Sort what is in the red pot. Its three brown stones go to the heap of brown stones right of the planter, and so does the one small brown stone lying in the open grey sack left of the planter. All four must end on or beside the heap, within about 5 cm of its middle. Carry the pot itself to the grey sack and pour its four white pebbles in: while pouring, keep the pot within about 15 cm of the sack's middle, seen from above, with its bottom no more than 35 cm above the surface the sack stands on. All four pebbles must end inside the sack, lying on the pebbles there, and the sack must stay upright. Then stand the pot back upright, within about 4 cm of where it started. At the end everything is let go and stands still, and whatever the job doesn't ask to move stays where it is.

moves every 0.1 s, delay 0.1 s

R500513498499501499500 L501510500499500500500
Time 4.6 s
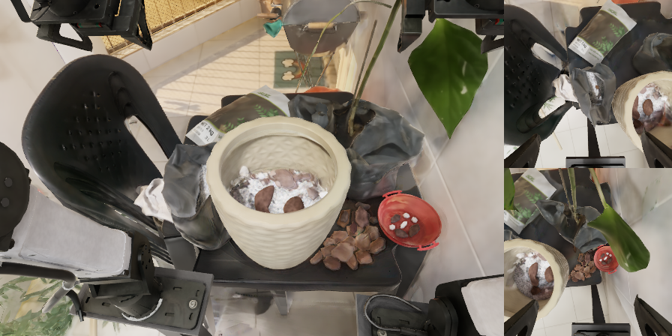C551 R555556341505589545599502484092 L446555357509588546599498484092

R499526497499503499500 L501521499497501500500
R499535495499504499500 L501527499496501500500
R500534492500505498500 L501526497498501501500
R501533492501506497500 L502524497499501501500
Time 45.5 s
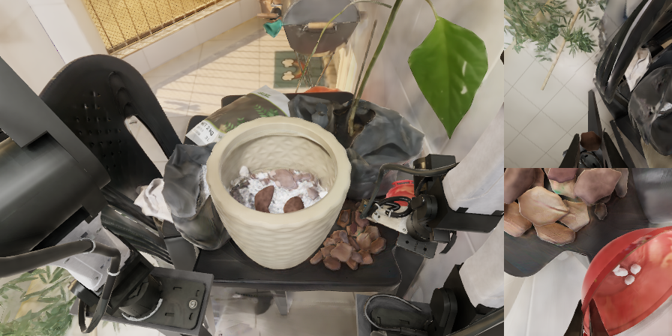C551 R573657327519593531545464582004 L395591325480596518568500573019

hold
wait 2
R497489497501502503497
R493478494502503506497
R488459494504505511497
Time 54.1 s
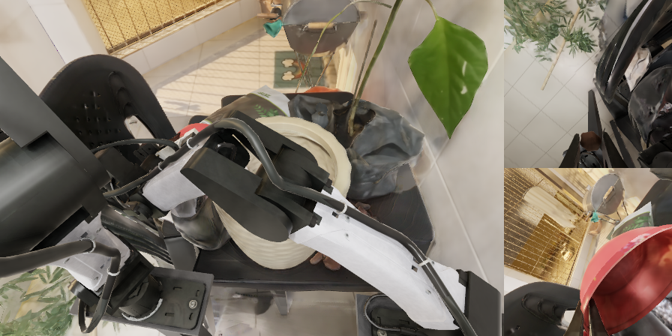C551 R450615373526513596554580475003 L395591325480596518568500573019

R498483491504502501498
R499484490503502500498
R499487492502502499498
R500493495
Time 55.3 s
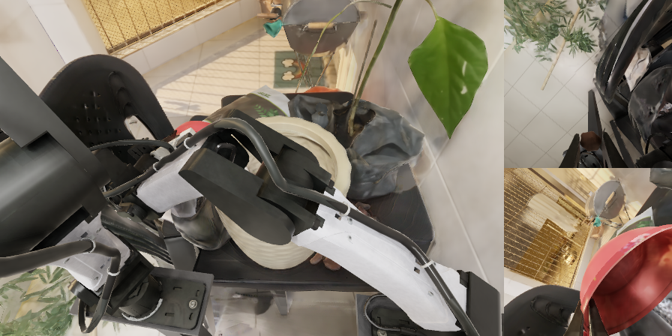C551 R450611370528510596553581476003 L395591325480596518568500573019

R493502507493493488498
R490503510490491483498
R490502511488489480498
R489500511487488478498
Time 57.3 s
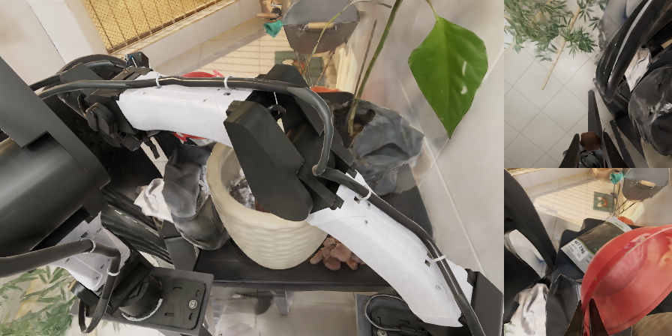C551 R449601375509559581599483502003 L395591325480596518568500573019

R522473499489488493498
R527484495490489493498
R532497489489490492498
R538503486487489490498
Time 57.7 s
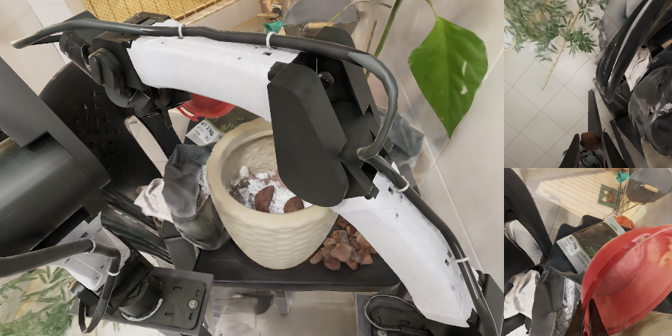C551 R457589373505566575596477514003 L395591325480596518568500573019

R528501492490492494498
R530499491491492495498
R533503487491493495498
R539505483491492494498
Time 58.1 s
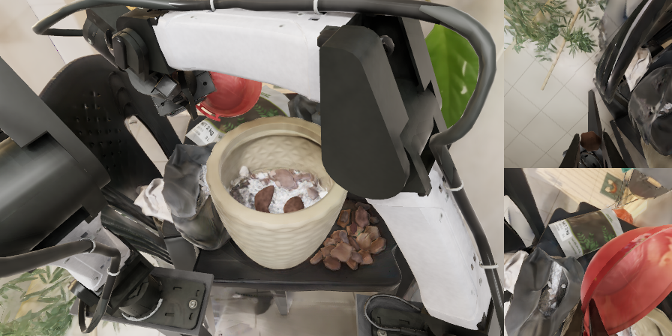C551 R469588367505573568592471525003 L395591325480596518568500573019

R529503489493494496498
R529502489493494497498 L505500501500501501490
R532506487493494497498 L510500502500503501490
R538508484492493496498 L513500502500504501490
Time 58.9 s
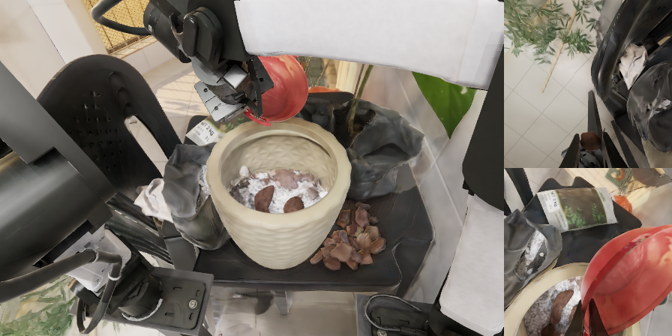C551 R491585356505579561587467536003 L399590326480596520572500569019

R529508490494495498498 L515502499
R529508490494495498498 L518502499498503500490
R532511488494494497498 L522503500498504501490
R538513487493494497498 L526502501498505501490
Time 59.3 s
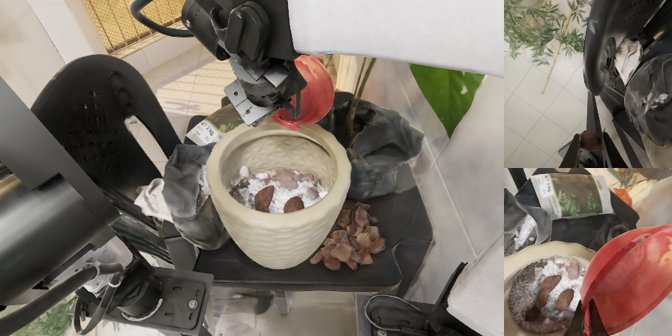C551 R503585352505581558585466540003 L405590328481596521576501565019

R528510491494494498498 L520502499498503501490
R528511491495494498498 L519502499498503501490
R531515489494493498498 L521503499498504501490
R538517487493493497498 L524503500498505501490
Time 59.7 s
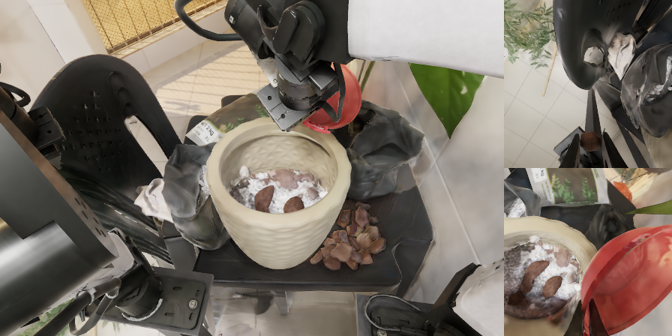C551 R515586348505583555583466544003 L412590329481596522580502559019

R527513491494494498498 L518502499498503501490
R524516491494493498498 L518503499498502501490
R527522489493492498498 L520503499498503501490
R534525487493492498498 L524503499498504501490
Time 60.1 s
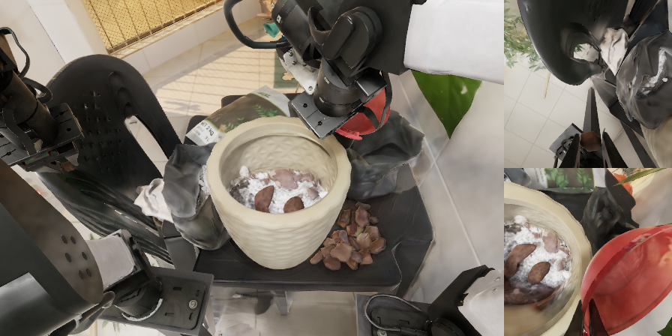C551 R526588344506585553581465547003 L418590330482596522584503553019

R524520490495493499498 L517502498
R522522490495492499498 L516503498498501501490
R524528489494491499498 L518503499498502502490
R530532486492491499498 L522503499498504502490
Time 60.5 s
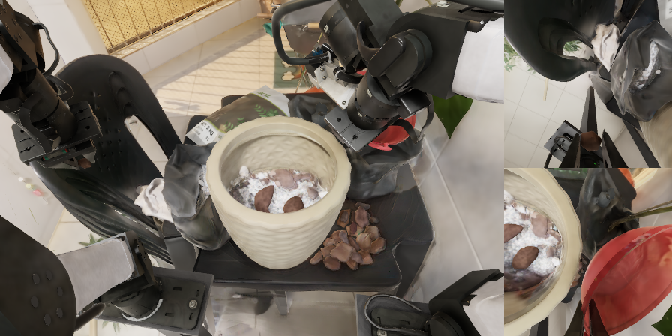C551 R537592341506586552579464550003 L425590332483596523588504548019

R520526489493491500498 L516502498
R516527490494491500498 L515502498499501502490
R518532489494490500498 L517502499499502502490
R524537486493490500498 L521502499499503502490
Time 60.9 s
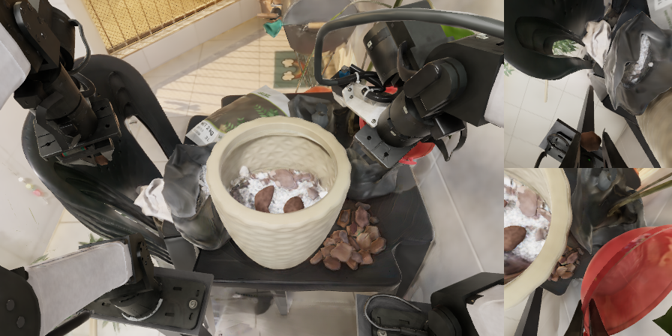C551 R546599337505587549576465555003 L432590333484596523591505542019

R516530489494491500498 L515502498
R513531489494490501498 L514502499499501502490
R515534489495490501498 L516502500498502503490
R520540485494490500498 L520502501498504503490
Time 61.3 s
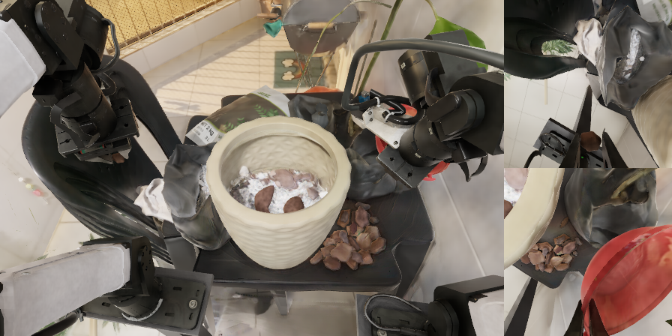C551 R555607334506588546573465558003 L439590333485596524593506536019

R512532488494490501498 L514500501499501503490
R510533488494489501498 L513499502500501502490
R511536489495489501498 L515498504500502503490
R514543485494489500498 L520496505501504503490
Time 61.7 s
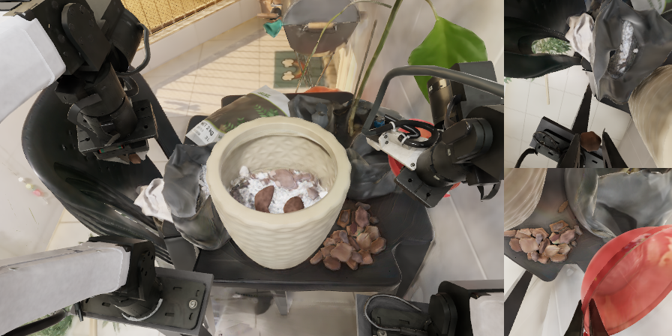C551 R562616330506590544570464562003 L445591333485596522595508530019

R508536487494489501498 L514495505501502502490
R503539489493489500498 L514494506502501502490
R501544490493489499498 L517493506502502502490
R502552486491490498498 L522494507502504502490
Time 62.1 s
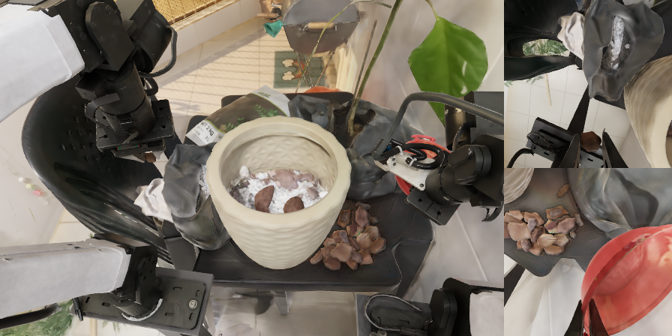C551 R566625329507590543563462568003 L452592334485596522597509523019

R500543485491492499498 L515494506502502502490
R501543487491493498498 L515494507502502502490
R503545491493493496498 L518493508502503502490
R504553488491494495498 L522493508502505502490
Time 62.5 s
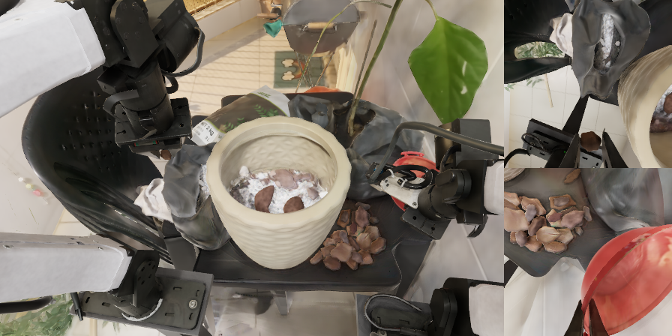C551 R567635328508591542557462572003 L457592335486596522598510519019

R502545484490495496498 L516494506503503502490
R503543486490495496498 L516494507503503502490
R506544492492495495498 L519494508503504502490
R507551491490495494498 L523494509502505502490
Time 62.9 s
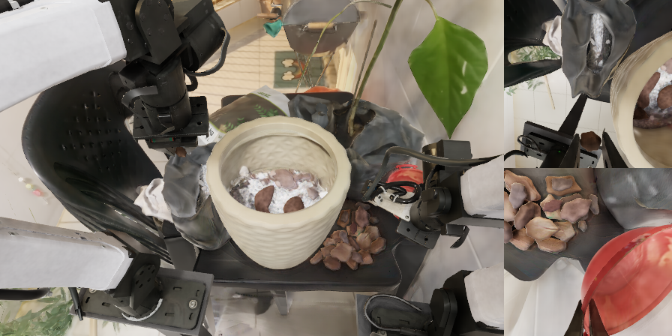C551 R570647329513591540552460575003 L463591336486596522599512512019

R503543486489495496498 L517494508503503501490
R504540491491496497498 L523494509503504501490
R506540502495497496498 L530493511503507501490
R504532501495497498498 L525494510503506501490
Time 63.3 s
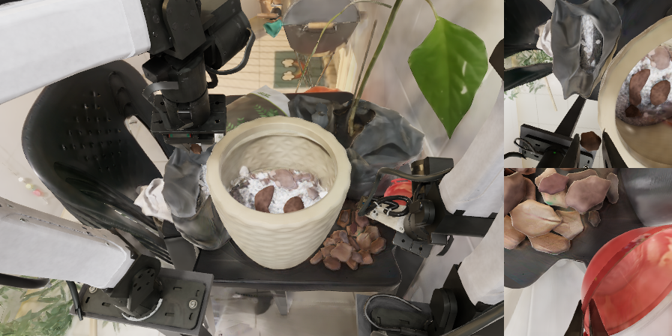C551 R572659329518592535548461579003 L471591337486596523599513506019

R501527495495498499498 L526495510503506501490
R499523495497498501498 L530494510503507501490
R498521494496498501498 L526494509503506501490
R497517492496498502498 L524495508502505501490
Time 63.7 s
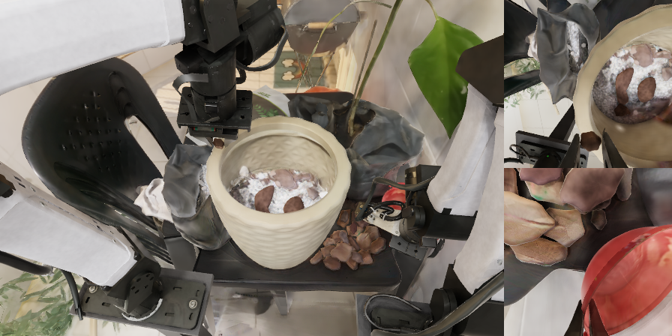C551 R574667330520592533546461580003 L481591340487596523599514496019

R498512495497499502498 L522494508503505501490
R497511495498499502498 L523495508503505501490
R497511494497499502498 L519496507502505501490
R497511492497499502498 L517495507502504501490
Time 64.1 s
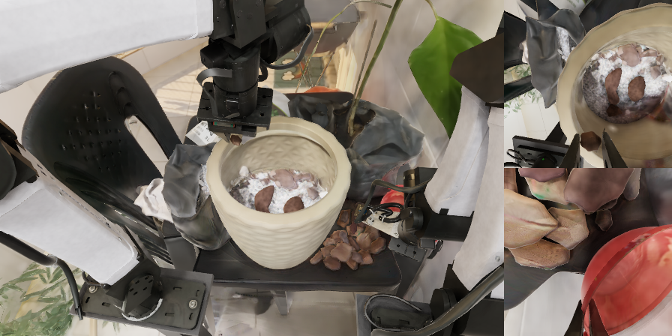C551 R574668330520592533546461580003 L486591341488596524599515491019

R497510492497499502498 L515495507503504501490
R497510493497499502498 L513496505502504501490
R497510493497499502498 L512496505502504501490
R497510493497499502498 L512496505502504501490
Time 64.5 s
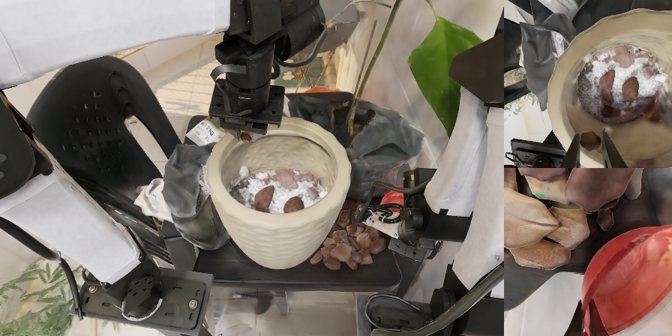C551 R574669330520592533546462580003 L490591342488596524598515488019

R497508494498499502498 L512496505502504501490
R498505498 L509496504502503501490
R497504497 L506496503502503501490
R496503497 L504496503502502501490
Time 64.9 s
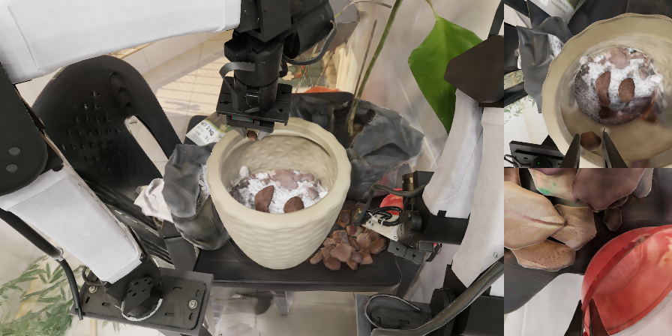C551 R574670329521592532545462581003 L493591342489596524598515487019

R497503497 L504496503502502501490
R497503497 L504496503502502501490
R497503497 L504497503502502501490
R497502498 L502498502
R497502498 L500498501
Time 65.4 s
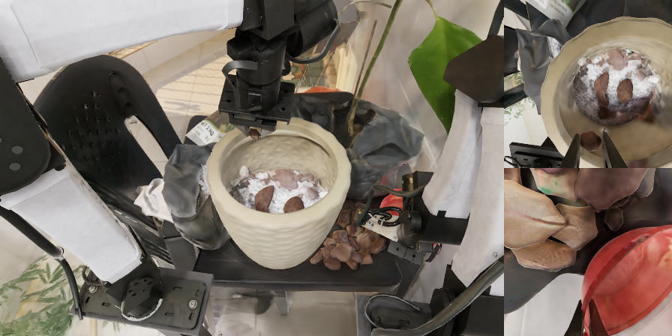C551 R574670329521592532545462581003 L494590343489596525598515485019

R497502498
R497502498
R497502498
R497502498
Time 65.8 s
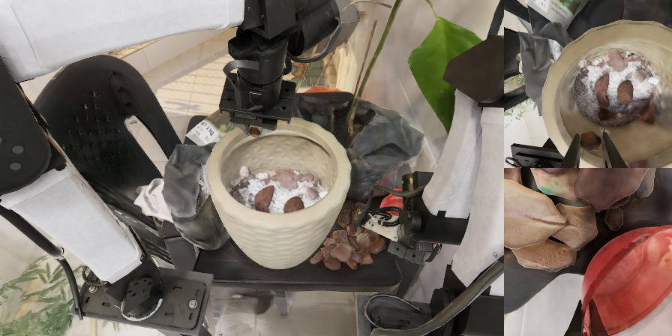C551 R574670329521592532545462581003 L494590343489596526598516485019

R497502498
R497502498
R497502498499499502525
R497502498499499502525
R499500499500500501517
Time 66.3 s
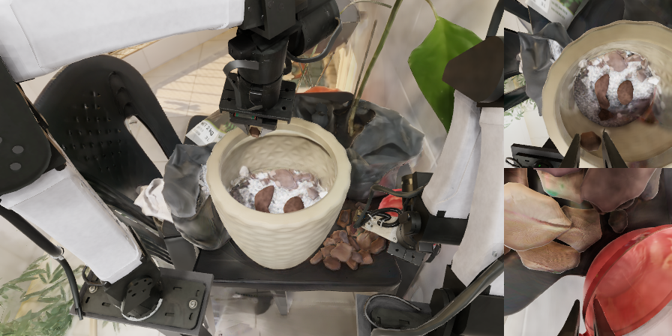C551 R572671328518594530545465582027 L494590343489596526598516485019

R502497503
R504497502
R504497502
R504497502
R502490499
R501484497
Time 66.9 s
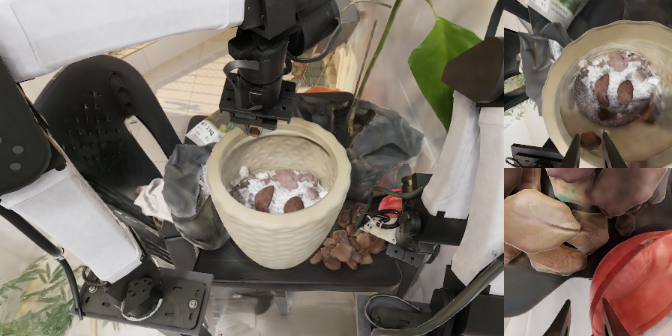C551 R572671328517594531545465582028 L494590343489596526598516485019

R498470494
R495462489
R495465492
R497464498504503500500
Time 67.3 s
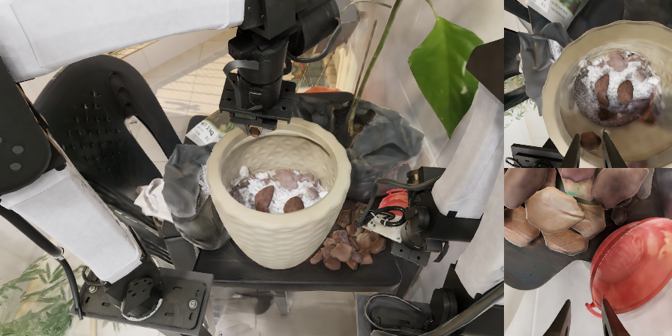C551 R572663325517594530545466582028 L494590343489596526598516485019

R498462500503506501500
R499456502505507502500
R499465507506506501500
R500464513507507502500
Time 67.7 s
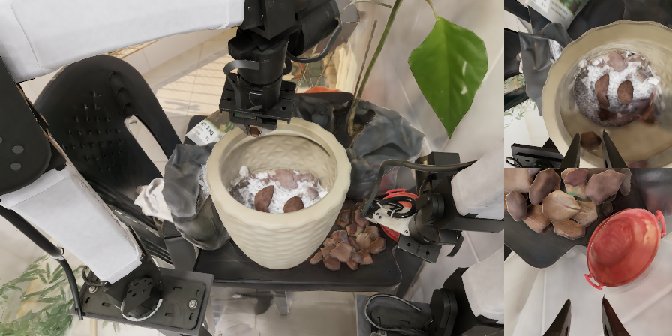C551 R571651322517594529549467580028 L494590343489596526598516485019

R501461513506508503500
R502452517509509503500
R503460519510508502500
R503461518509508503500
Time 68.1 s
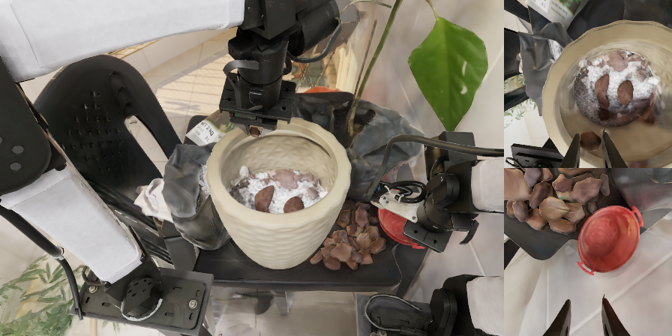C551 R571638324517593532556464575028 L494590343489596526598516485019

R503460514506509505500
R503452516508510506500
R502459518509509505500
R502460516508509505500
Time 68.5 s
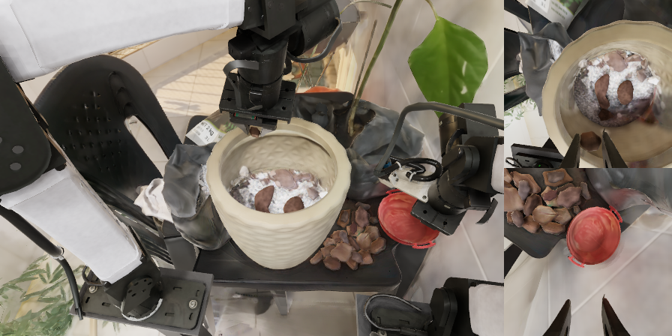C551 R572627326516593533563464569028 L494590343489596526598516485019

R502458513506509505500
R503451516508510506500
R502459516509509505500
R502460514508509505500
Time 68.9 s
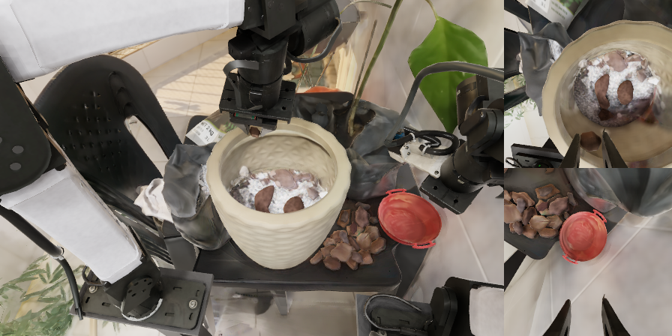C551 R573615329515593535570465562028 L494590343489596526598516485019

R502458511506510506500
R503450514508511506500
R503458514508509505500
R502460512507509505500 L507501497
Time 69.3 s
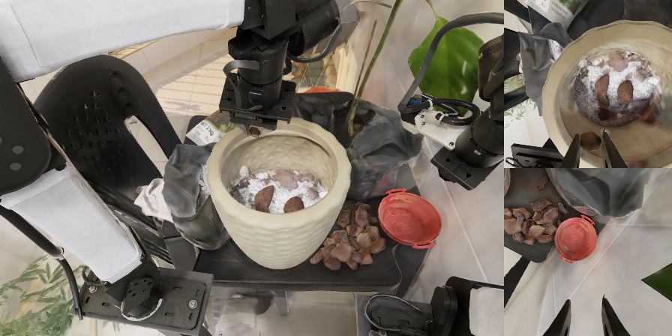C551 R574603332515592536577466555028 L494590343489596526598516485019

R502458511506510506500 L514502494501502500490
R504452514507511506500 L520503493
R503463513506509505500 L515502495
R503465512506509506500 L518502495501499501490
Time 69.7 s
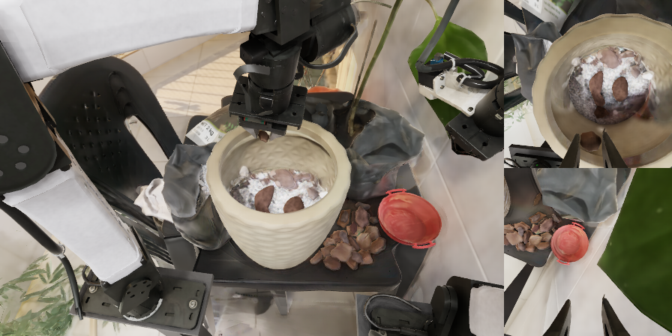C551 R575592334514591539582467547028 L498590341490596526597516481019

R504463511505510507500 L524502492502500502490
R505455514506512507500 L530504490503500502490
R503464512505509506500 L522504493503499502490
R504465513505510506500 L522504494503498501490
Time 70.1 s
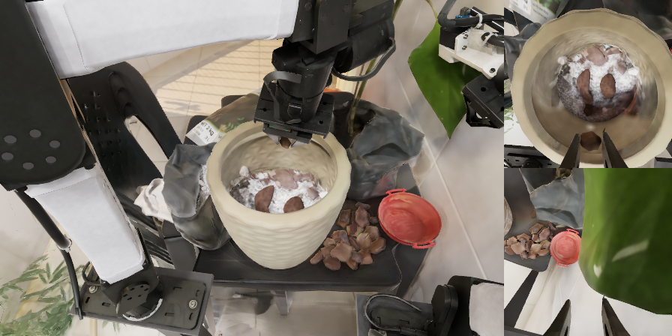C551 R577580337514590541587469538028 L507591337489596527596517477019

R505463513505511507500 L526503493503499501490
R507456516506513508500 L534505490503500502490
R505465513505510507500 L525505492503499502490
R504467515505511507500 L525507493503499502490
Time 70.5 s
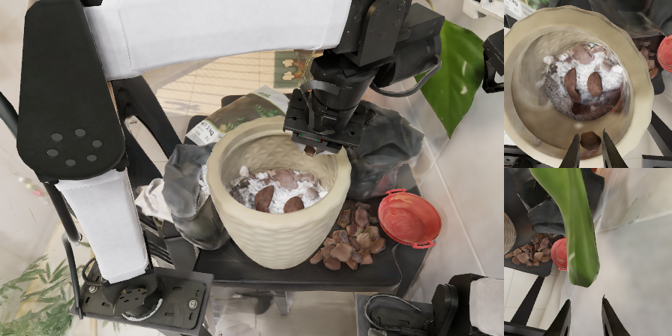C551 R579569341513590542592473528028 L517592333489595528595519475019

R503465516505512508500 L527507493504499502490
R504459520507514509500 L535509491504500502490
R503469515506512507500 L524508493503499502490
R501483509504508505500 L524511494503499502490
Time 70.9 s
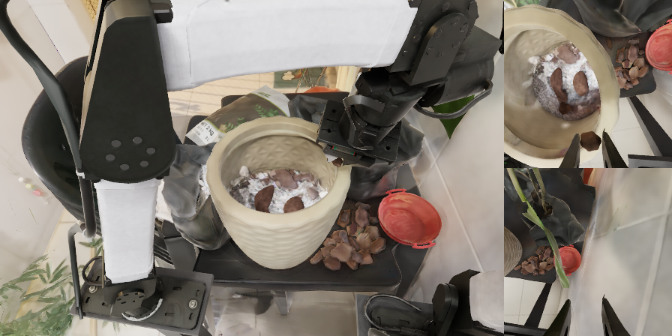C551 R580558346513589545596478517028 L527595329488595530594521472019

R500494503501505504500 L527512494504499502490
R499496502501503503500 L534517492504500502490
R499496502 L530527492503500503490
R499496502 L525533496503500504490
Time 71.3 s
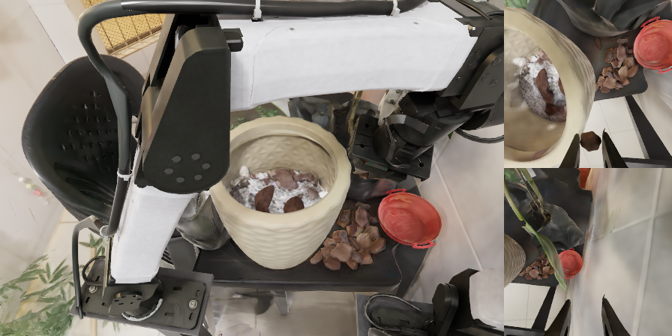C551 R581556347512588545597480512028 L539600325486594531592523470019

R499496502 L521535499503500504490
R500497501 L516539503503500503490
R500499501 L510542505503500502490
L504544506503500503490
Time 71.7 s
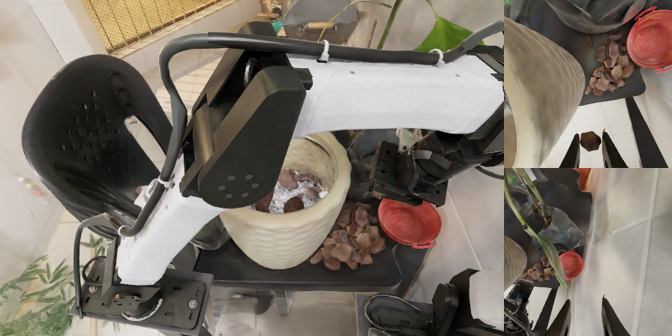C551 R581555347512588546598481511028 L546612324486594533592524469019

L495550506502500506490
L492554506501500507490
L490554507501500507490
L488553508501500507490
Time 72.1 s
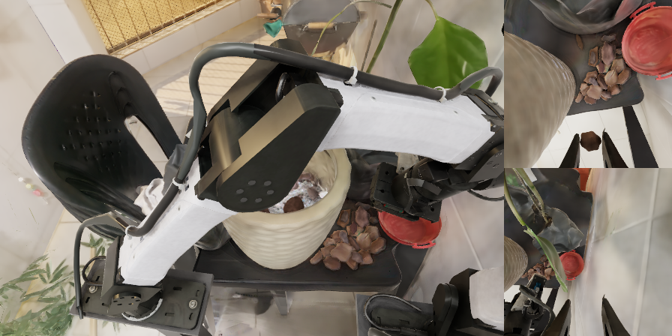C551 R581555347512588546598481511028 L548624325486593533592525469019

L487552508501500506490
L486552510500500506490
L484552511500500506490
L483553512500500506490
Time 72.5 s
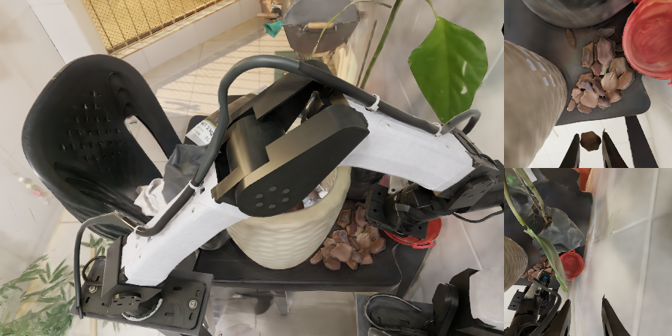C551 R581555347512588546598481511028 L548640326486593533591525468019

L482550511499500506490
L479549510499500505490
L477549510499499504490
L478537508499499505490
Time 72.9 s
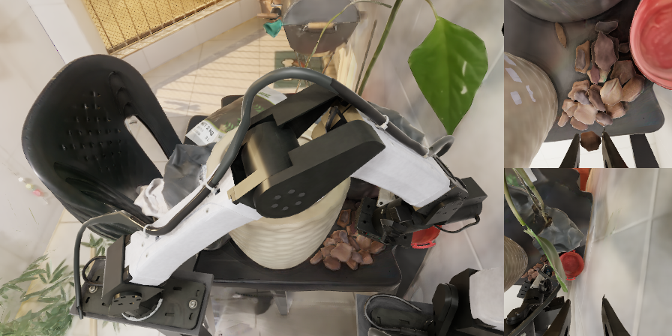C551 R581555347512588546598481511028 L547654328487593533592524468019

L479535505498499506490
L483533504499500504490
L484531503499500504490
L482529502498500505490
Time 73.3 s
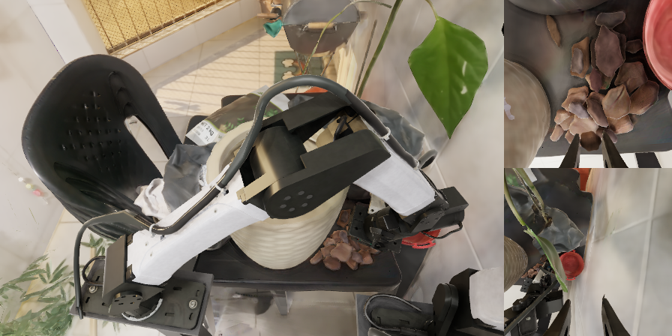C551 R581555347512588546598481511028 L546662329486593533591525468019

L483522503499499505490
L485516503499499504490
L486513502499499504514
L486511503499499503509
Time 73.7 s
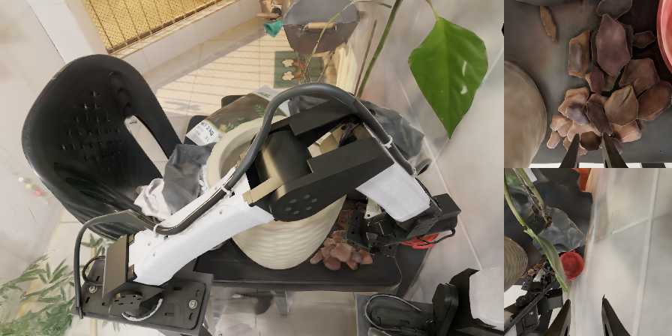C551 R581555347512588546598481511028 L545665329485593533591526468019

L486511503499499503506
L486511502499499504500
L488509502499499503500
L492506500
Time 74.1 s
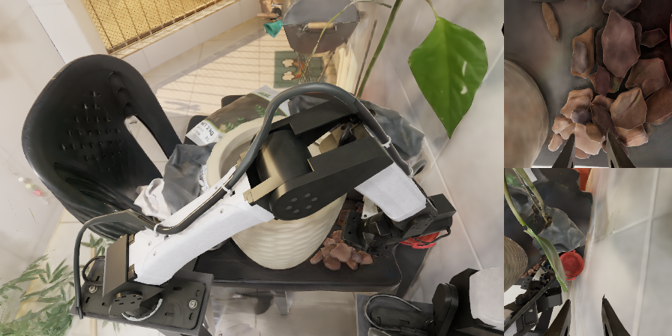C551 R581555347512588546598481511028 L543666330484593532591527468027

L496503500
L503495501500500499500
L507488503501500497500
L507483502501500497500
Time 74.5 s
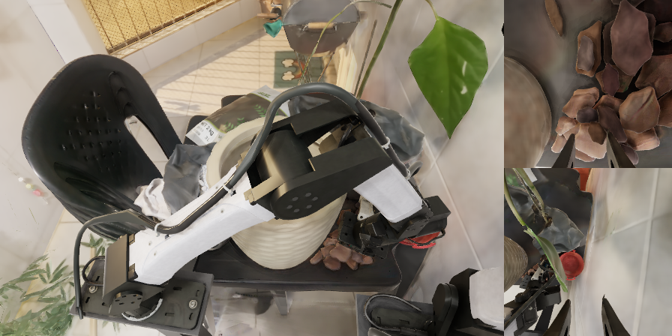C551 R581555347512588546598481511028 L541667330482593532590528468027

L507478502501500497500
L510471501502500495500
L512464500502500494500
L515459500502500493500
L517458500503500492500
L516462499503500493500
